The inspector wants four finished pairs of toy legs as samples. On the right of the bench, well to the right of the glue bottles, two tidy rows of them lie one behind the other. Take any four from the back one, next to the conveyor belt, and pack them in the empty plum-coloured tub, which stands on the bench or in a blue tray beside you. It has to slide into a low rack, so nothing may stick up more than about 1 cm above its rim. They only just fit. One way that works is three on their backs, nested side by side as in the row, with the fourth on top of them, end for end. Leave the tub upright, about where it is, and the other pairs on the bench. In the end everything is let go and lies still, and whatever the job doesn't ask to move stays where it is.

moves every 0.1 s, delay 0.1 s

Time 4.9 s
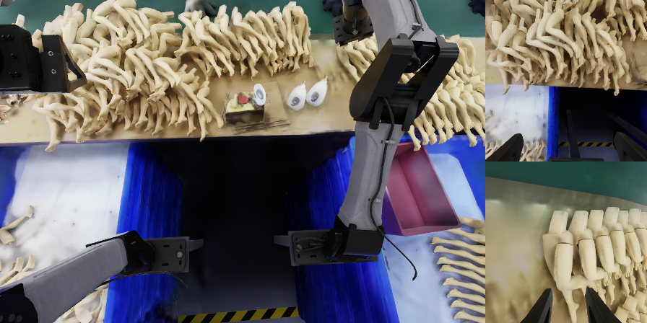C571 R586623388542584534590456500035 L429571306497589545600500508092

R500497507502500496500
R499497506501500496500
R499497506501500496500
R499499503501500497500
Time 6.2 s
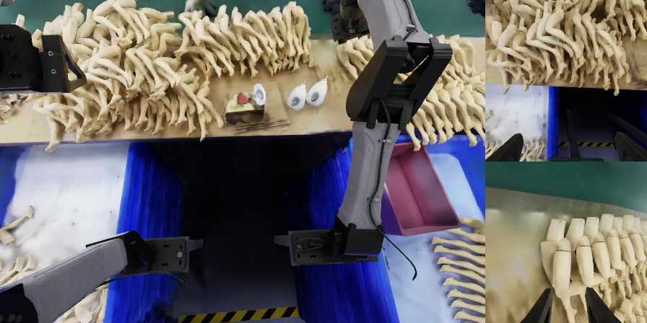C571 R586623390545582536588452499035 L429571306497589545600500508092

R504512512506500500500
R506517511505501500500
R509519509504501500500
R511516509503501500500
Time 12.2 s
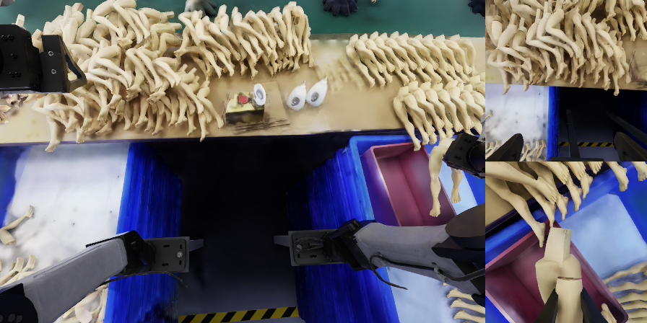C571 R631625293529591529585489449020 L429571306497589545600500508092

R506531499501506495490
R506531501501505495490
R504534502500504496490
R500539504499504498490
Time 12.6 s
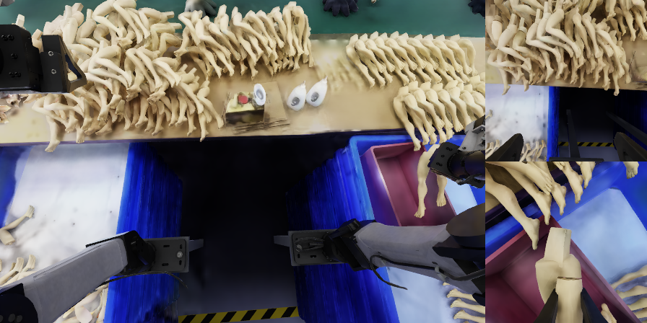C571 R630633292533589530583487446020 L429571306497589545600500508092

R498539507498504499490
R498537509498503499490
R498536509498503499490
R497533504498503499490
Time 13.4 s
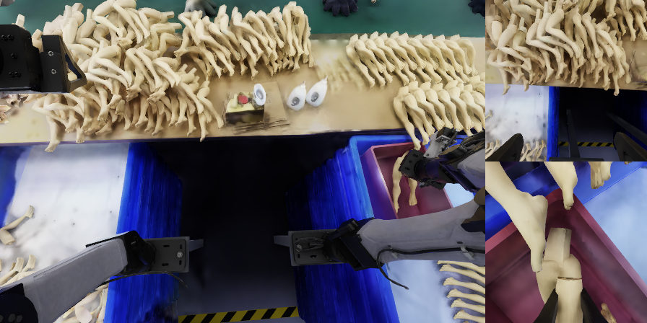C571 R627651295531590529584488447020 L429571306497589545600500508092

R496512495496503501490
R495512495496503501490
R495512495496503501490
R495512495496503501490
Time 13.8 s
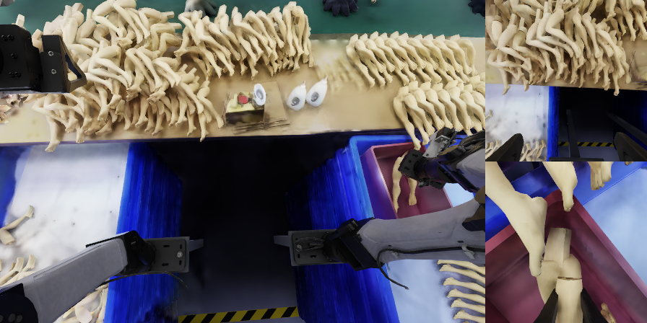C571 R628651296532590529584488447020 L429571306497589545600500508092

R495511494496503501490
R496509494497502501490
R498505496
R500502499
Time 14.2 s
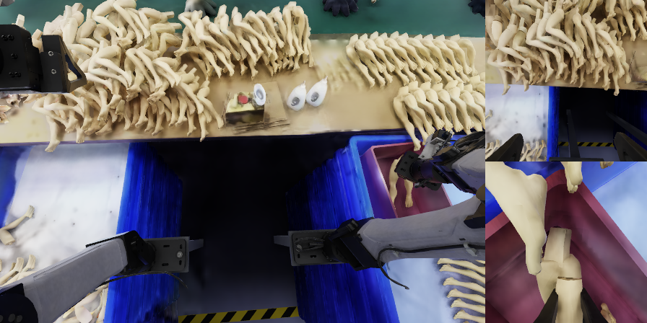C571 R626654294531591526583487445020 L429571306497589545600500508092

hold
hold
hold
R499500500500500501515
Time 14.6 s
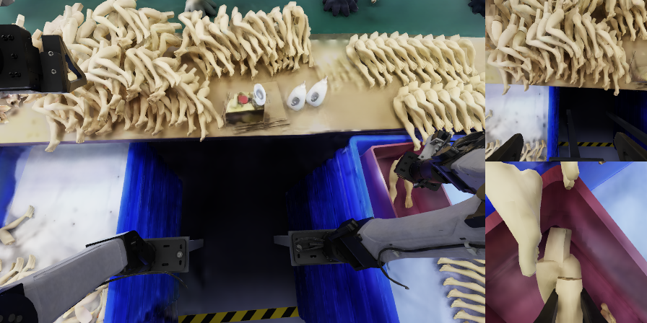C571 R627654294532591526582487445020 L429571306497589545600500508092

R499500500500500501515
R499500500500500501511
hold
hold
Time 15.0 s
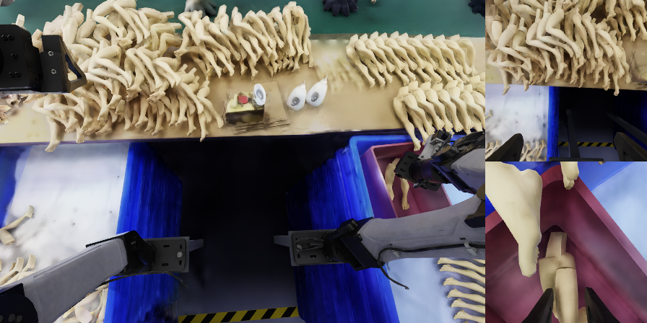C571 R627654294532591526582487445033 L429571306497589545600500508092

hold
R496499498499500502500
R493498495498500503500
R488490491496500505500
R484480488495500507500
R484460488495499506500
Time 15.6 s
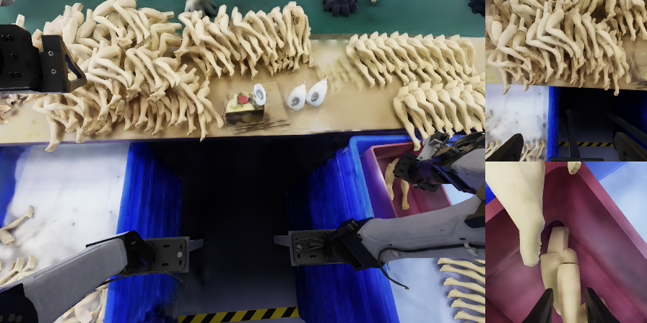C571 R624654292528593523583489445033 L429571306497589545600500508092

R487444491496499505500
R487432501495495503500
R482429508493491504500
R476439527489484503500
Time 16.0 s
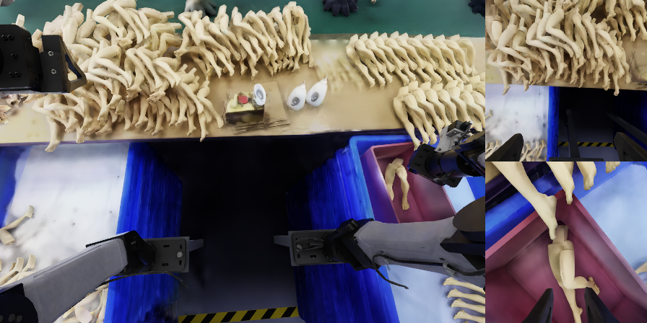C571 R623638294528593524584488447033 L429571306497589545600500508092

R473449540487480502500
R471467553485477500500
R473483559483477499500
R475495561482478496500
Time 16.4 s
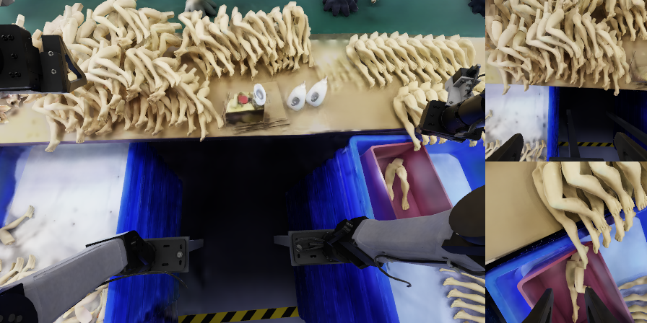C571 R618620315525594525593483468033 L429571306497589545600500508092

R478496563484479492500
R480496565487481489500
R482496566490483486500
R483497567492485484500
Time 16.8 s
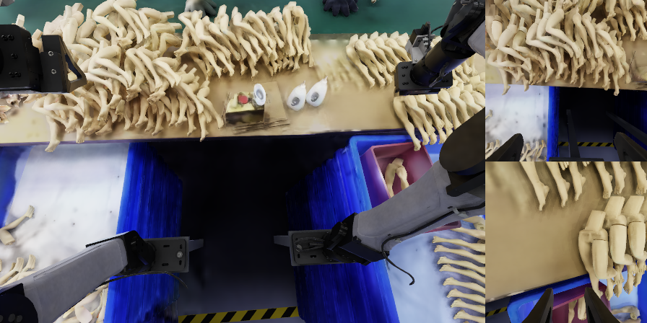C571 R609620342527594522596474493033 L429571306497589545600500508092

R483498567495486482500
R483499569498488481500
R483499570501490480500
R484499565504492482500
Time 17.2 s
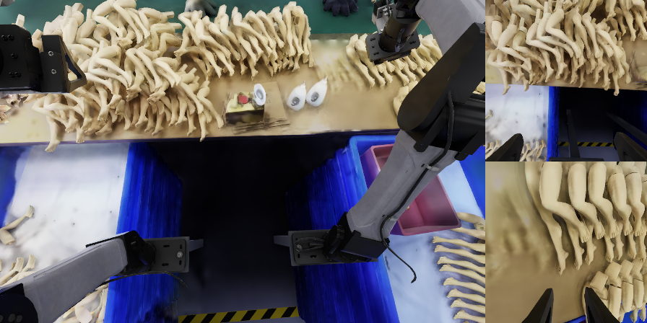C571 R600620369537589527591459508033 L429571306497589545600500508092

R484499558505494483500
R490500537503496488500
R496499522502498491500
R503499505499499494500
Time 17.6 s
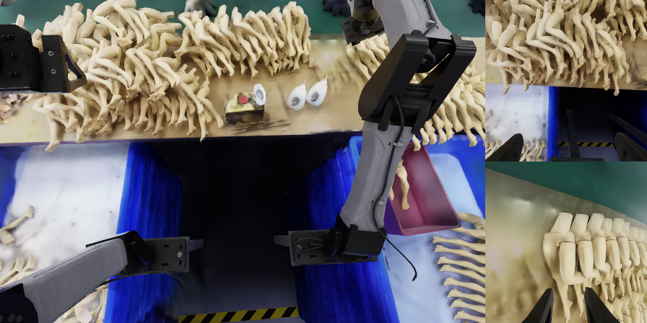C571 R592622389545581538584447511033 L429571306497589545600500508092

R507497500499500495500
R507497500499500496500
R507497500499500497500
R507497500499500497500
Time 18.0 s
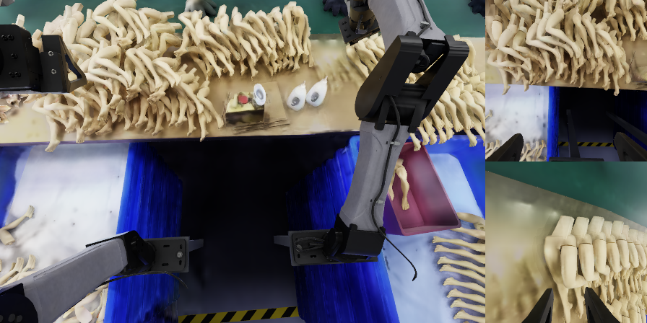C571 R592622389546580538584446511033 L429571306497589545600500508092

R507497500499500497500
R506499499499500497500
R505501498
R504502498
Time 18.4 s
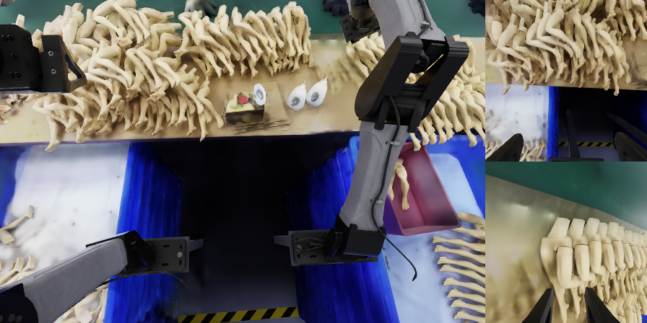C571 R593621390548579538582444512033 L429571306497589545600500508092

R502503499
R501503499
hold
hold
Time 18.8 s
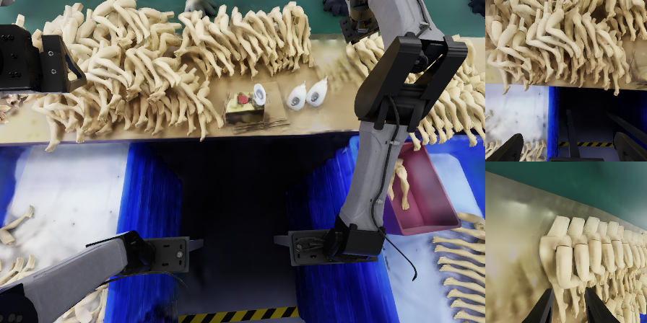C571 R593621390549579538582444512033 L429571306497589545600500508092

hold
R500501502
R501503504502500501500
R504512507503501502500
R507520509503501503500
R510530511502501504500
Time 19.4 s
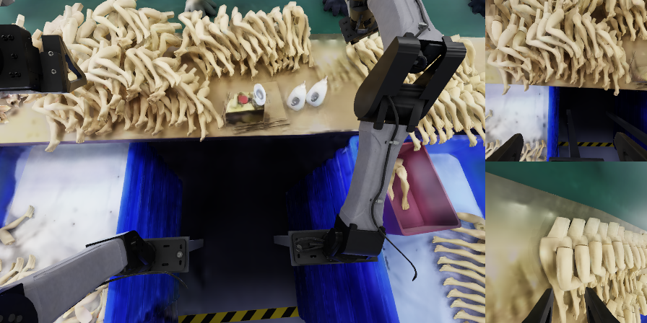C571 R593622390549579538582444512033 L429571306497589545600500508092

R513538510501501504500
R512536510501501504500
R510527511502500503500
R505517510503499503500
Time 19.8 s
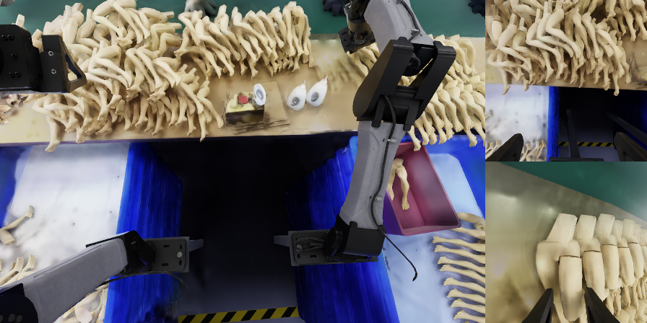C571 R598633391549580534582445511033 L429571306497589545600500508092

R502509510504499503500
R499505508503499503500
R499504507503499503500
R499503507503499503500
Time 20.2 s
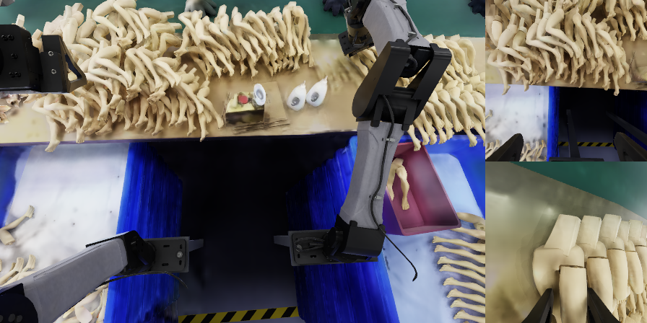C571 R599635392549580535582444510033 L429571306497589545600500508092

R498503506502499503500
R498503506502499503500
R498503506502499503500
R498502503502499503500
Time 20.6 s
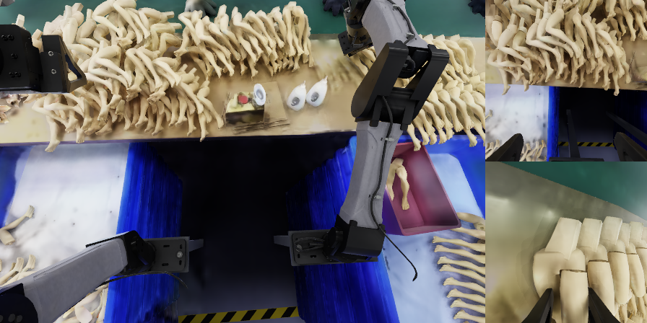C571 R599636393549580536583445510033 L429571306497589545600500508092

R499501503502499502500
R499501502501499502476
R499501501501499501476
R497503499499499501486
